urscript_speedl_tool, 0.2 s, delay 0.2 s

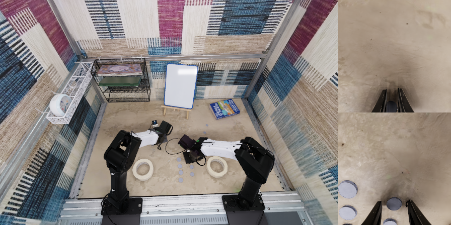R 111 889 360, -7 98 18, 96 1 28, 33. L -91 894 502, -13 86 49, 96 -1 27, 17. Camera 908, -1 78 63, 100 2 0

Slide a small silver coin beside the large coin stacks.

speedl(in_tool([0.073, 0.063, -0.014, 0.01, 0.07, -0.02]), a=5) # right
rq_move(139) # right
speedl(in_tool([-0.116, 0.013, -0.064, -0.01, 0.04, 0.03]), a=5) # left
rq_move(207) # left
